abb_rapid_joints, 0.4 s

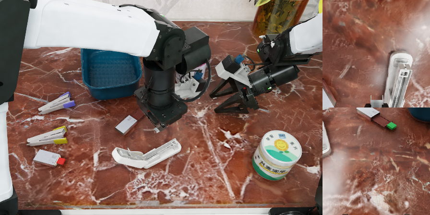R joints 5 113 59 -37 -58 -91, 300 -136 50, -9 84 -53, 100 9 -1, 50. L joints -55 109 81 -60 0 -1, 207 9 74, 1 -4 -100, -81 -58 1, 10. Camera -164 24 571, 65 -2 -76, -1 -100 2
T_ROB_R: MoveAbsJ [4.8,113.5,59.4,-37.4,-57.5,-90.5], vmax, fine, tool0;
T_ROB_R: g_MoveTo 49.6;
T_ROB_L: MoveAbsJ [-54.9,109.3,81.3,-59.7,0.2,-0.6], vmax, fine, tool0;
T_ROB_L: g_MoveTo 9.7;

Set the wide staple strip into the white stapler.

T_ROB_R: g_MoveTo 49.5;
T_ROB_L: MoveAbsJ [-58.1,108.4,78.1,-56.5,0.0,-0.2], vmax, fine, tool0;
T_ROB_L: g_MoveTo 6.3;
